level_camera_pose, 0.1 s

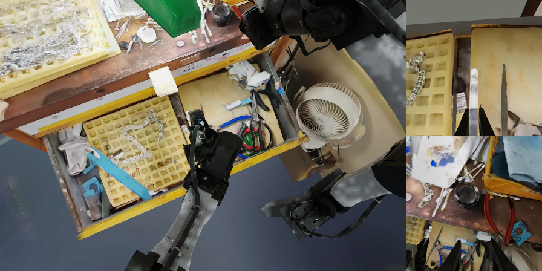R 100 429 374, -31 76 57, 81 -10 57, 33. L -17 702 237, -31 53 79, 94 4 34, 10. Camera 756, 1 95 30, 100 -1 0
R525607344469576557581490557033 L496676309469553579594504534010

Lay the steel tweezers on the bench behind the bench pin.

R525607344469576557581490557034 L497669309470549582594500535000
